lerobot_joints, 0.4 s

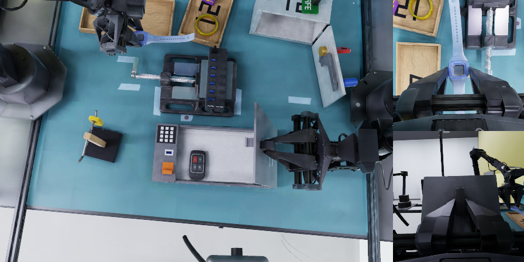R joints 45 14 61 -140 99 170, -153 -128 212, -3 94 34, 100 3 -1, 14. L joints 26 -18 49 -19 33 38, 102 172 117, 3 -47 -88, -100 -3 -2, 34. Camera -250 14 790, 20 1 -98, 8 -100 1
{"right_j1.pos": 45.2, "right_j2.pos": 14.4, "right_j3.pos": 60.9, "right_j4.pos": -139.6, "right_j5.pos": 99.1, "right_j6.pos": 169.9, "right_grip.pos": 20, "left_j1.pos": 26.0, "left_j2.pos": -18.0, "left_j3.pos": 49.1, "left_j4.pos": -19.0, "left_j5.pos": 32.8, "left_j6.pos": 37.8, "left_grip.pos": 48}

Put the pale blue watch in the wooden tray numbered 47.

{"right_j1.pos": 45.2, "right_j2.pos": 14.4, "right_j3.pos": 60.9, "right_j4.pos": -139.6, "right_j5.pos": 99.1, "right_j6.pos": 169.9, "right_grip.pos": 11, "left_j1.pos": 39.7, "left_j2.pos": -17.5, "left_j3.pos": 51.3, "left_j4.pos": -28.2, "left_j5.pos": 35.9, "left_j6.pos": 56.8, "left_grip.pos": 32}
